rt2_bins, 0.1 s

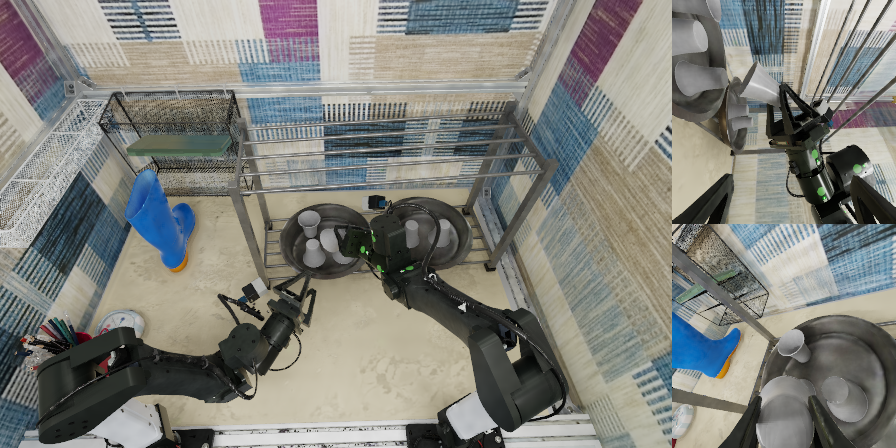R 415 -87 210, 78 52 -35, 29 -79 -54, 36. L 266 -3 212, 85 -53 8, -7 5 100, 86. Camera -111 -64 885, 63 0 -78, -2 -100 -1

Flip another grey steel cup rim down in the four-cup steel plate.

0 136 129 127 123 125 127 174 128 128 128 128 128 128 17
